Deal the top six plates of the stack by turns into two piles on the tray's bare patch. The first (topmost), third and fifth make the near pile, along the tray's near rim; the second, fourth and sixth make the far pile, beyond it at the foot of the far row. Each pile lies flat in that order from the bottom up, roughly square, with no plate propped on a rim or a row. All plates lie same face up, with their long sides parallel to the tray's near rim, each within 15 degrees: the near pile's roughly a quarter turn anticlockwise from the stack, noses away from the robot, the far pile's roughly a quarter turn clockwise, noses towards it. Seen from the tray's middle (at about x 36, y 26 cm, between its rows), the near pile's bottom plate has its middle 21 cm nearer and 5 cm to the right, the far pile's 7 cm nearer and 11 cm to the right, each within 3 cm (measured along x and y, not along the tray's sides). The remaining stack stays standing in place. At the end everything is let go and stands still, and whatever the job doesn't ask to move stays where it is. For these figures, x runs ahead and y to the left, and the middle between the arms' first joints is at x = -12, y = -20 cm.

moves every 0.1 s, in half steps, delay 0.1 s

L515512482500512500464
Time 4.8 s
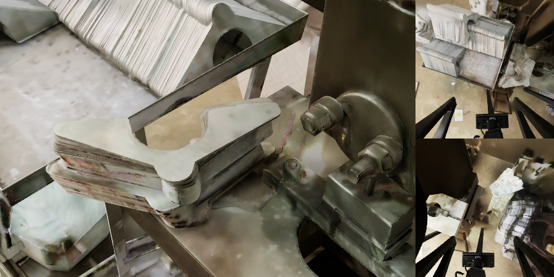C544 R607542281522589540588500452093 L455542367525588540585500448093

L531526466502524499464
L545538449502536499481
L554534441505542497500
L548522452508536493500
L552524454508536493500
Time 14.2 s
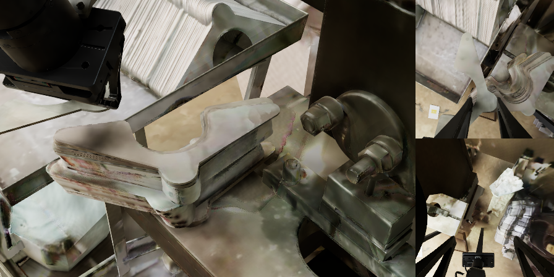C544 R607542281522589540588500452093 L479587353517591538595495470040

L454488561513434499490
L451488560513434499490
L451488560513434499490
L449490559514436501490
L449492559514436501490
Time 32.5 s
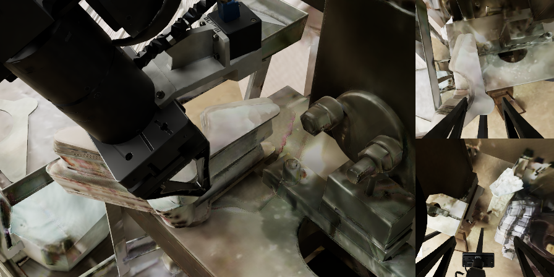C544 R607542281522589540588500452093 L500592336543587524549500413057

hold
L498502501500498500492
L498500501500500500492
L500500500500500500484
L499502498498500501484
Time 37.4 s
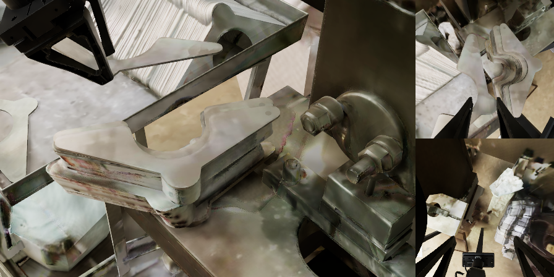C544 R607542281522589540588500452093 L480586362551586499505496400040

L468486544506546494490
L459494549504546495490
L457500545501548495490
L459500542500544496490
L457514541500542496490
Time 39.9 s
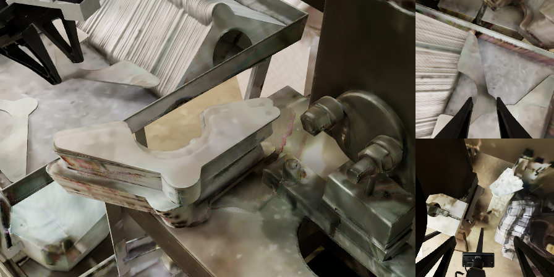C544 R607542281522589540588500452093 L464608387551583476453503412040

L487504489492502507490
L487504489492502507490
L487504489492502507490
L489504488492502507490
L487504489492500507490
L489504488492500507490
L489504488492500507490
L487502489492500507490
L488500491492500507490
L488500491492500507490
L488500491492500507490
L487500489492500507490
L488500491492500507490
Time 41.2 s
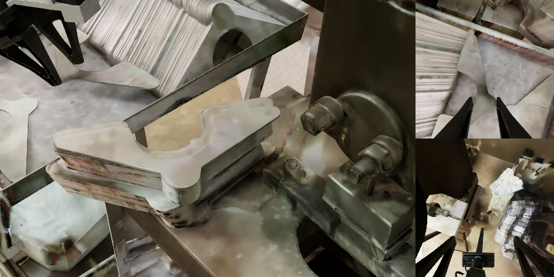C544 R607542281522589540588500452093 L464609387551583476453503412040

L490500490491500505490
L490500490491500505490
L490500490491500505490
L490500490491500505490
L490500490491500505490
L490498490493500504490
L492498493493500504490
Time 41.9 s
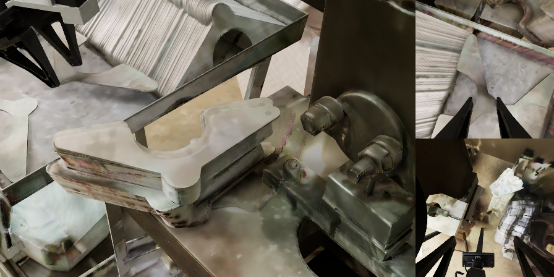C544 R607542281522589540588500452093 L463609387550583475453501412040

L496496498
L497496499
L499496498
L499496498
hold
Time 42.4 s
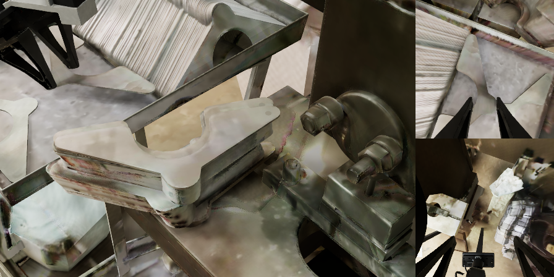C544 R607542281522589540588500452093 L463609386549583473453499412040

hold
L496504498500506500490
L496512498500510500490
L496520498502510499490
L496524498500508500490
L497520499503506501490
L497520499
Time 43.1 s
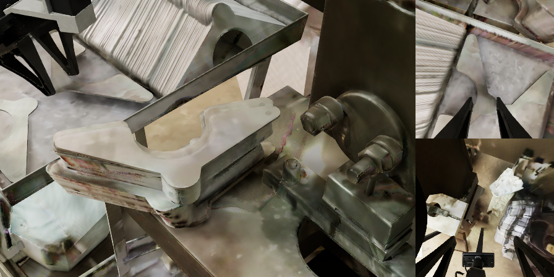C544 R607542281522589540588500452093 L462611385548583471450498414040

L498516501
L499514498
L501512497502502499514
L501510497500502500507
L500510496
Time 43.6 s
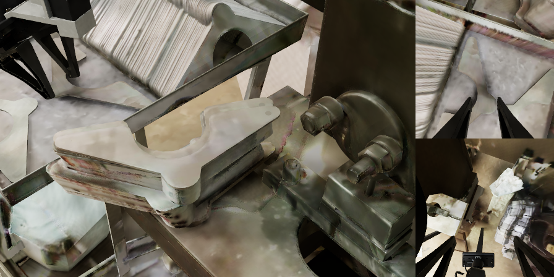C544 R607542281522589540588500452093 L462612386547583471449499414050

L500510496
L501510497
L500510496
L500510496
L501482495
L504454491500498500500
L513420479500490500511
L522388469503482501511
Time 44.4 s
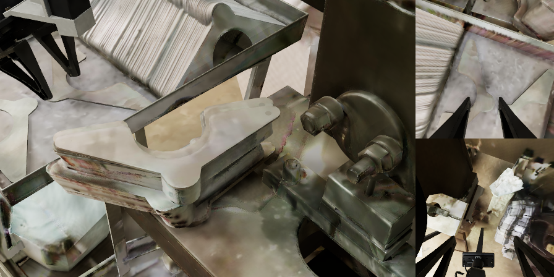C544 R607542281522589540588500452093 L462611385547583470449498414049

L537370449505466501506
L553372424501456502500
L564398410497448499500
L565420421499442498500
L561444433500438500500
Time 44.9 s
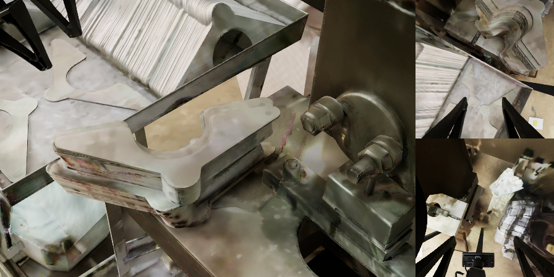C544 R607542281522589540588500452093 L468590372549585482467499406057

L558454441502438499500
L546468467503450498500
L542474469504448500500
L541480467505446501500
L536484470507454500500
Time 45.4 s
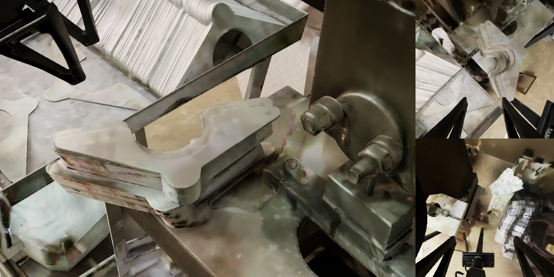C544 R607542281522589540588500452093 L478583358551586494495496400057

L537480467511454498500
L539484468511450498500
L540488465509454499500
L543490462510454497500
L541494467511454496500
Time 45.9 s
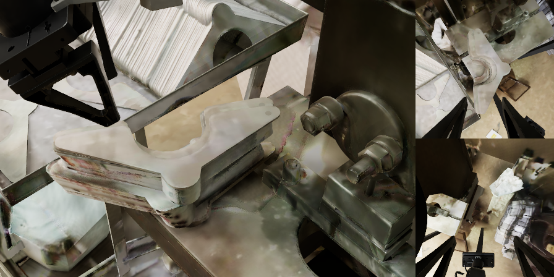C544 R607542281522589540588500452093 L485581344547588503516495401057

L538500469511460496500
L537502484512464493500
L534504499513466490500
L534506503513472490500
L533502506514476488500
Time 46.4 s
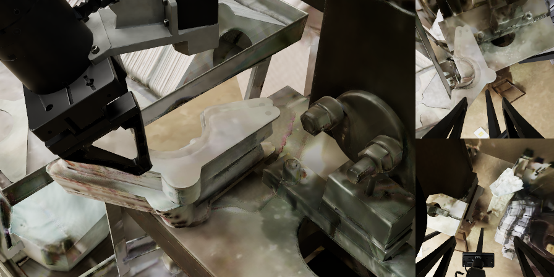C544 R607542281522589540588500452093 L490585333541590511532497405057

L530494513514482488500
L528496516514486488500
L527498519512490489500
L526504517512492489500
L528508516510494490500
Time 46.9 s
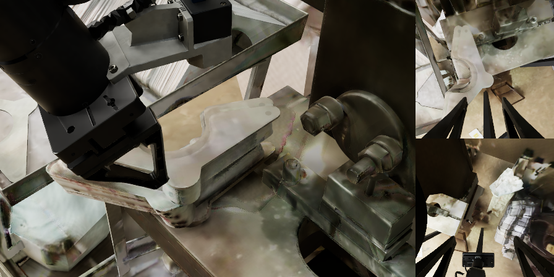C544 R607542281522589540588500452093 L492587333541590514537498407057

L529506514510494490500
L530504515511494487500
L527500515511496487500
L522496515510496490500
L522490515510496490500
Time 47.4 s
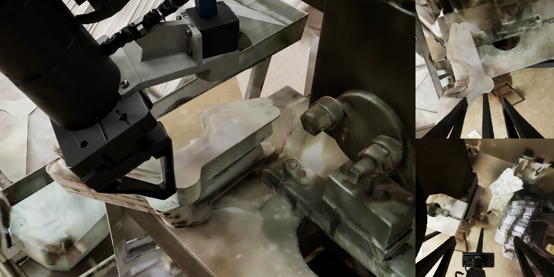C544 R607542281522589540588500452093 L494590333541590515538498408057

L521490516510496490500
L521486516511496487500
L521486516511496487500
L520488514512496489500
L520488514510498490500
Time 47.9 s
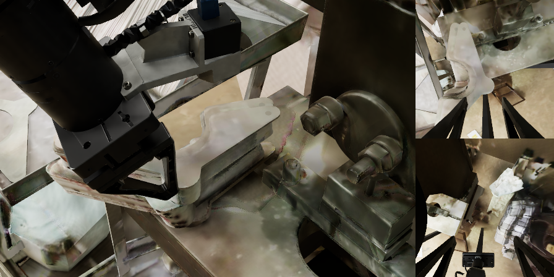C544 R607542281522589540588500452093 L494590333541590515539498408057

L519488512510498490500
L519488512510498490500
L519488512510498490500
L519488512510498490500
L519488512510498490500
L519488512510498490500
L517488513508498491500
L511492512507498492500
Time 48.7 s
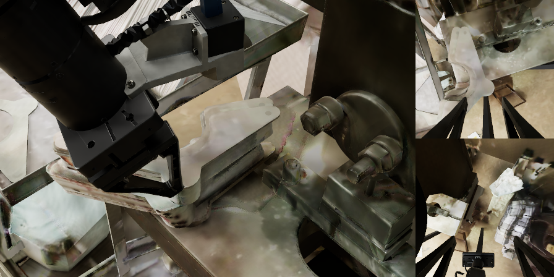C544 R607542281522589540588500452093 L495589334542589517539499408057

L507494508505498493500
L505496504504498495500
L502494503
L504492502
L504492502
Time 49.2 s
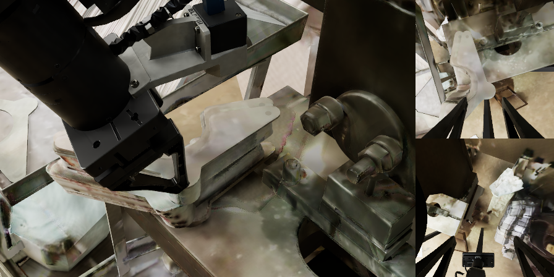C544 R607542281522589540588500452093 L496589334543588519540500408057

L504492502
L504492502
L504492502
L504492502
L506498503501496495500
L509506504501492497500
L508506502501494497500
L508510502
L507516505
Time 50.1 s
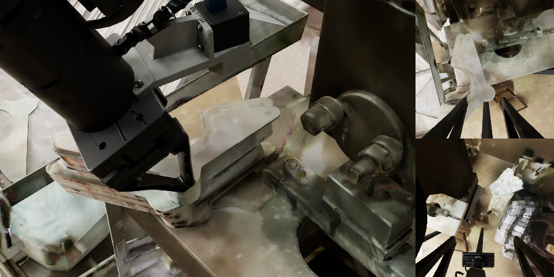C544 R607542281522589540588500452093 L497589335545587521542500409057

L507518505
L509520504
L510520506
L507518505
L506514503
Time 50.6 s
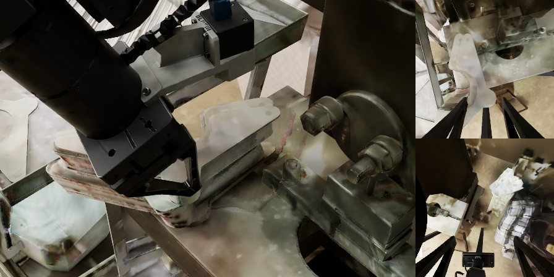C544 R607542281522589540588500452093 L498592335545587521542500409057

L504510502
L501508502
L500508500
L500508500
L500508500
L500508500
L500508500
L500508500
L500508500
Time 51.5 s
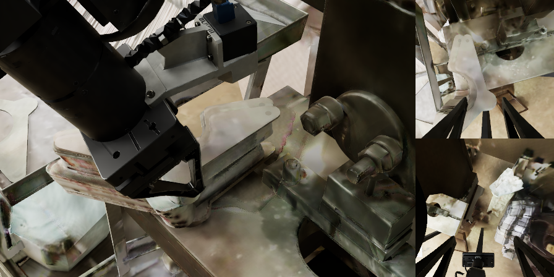C544 R607542281522589540588500452093 L499592336545587521542500409057

L500506500
L497504499
L497504499
L497504499
L497504499
L497504499
L497504499
L497504499
L497504499
L497504499
L497504499
L497504499
L497504499
L497504499
L497504499
L497504499498498501492
L499504498498498501492
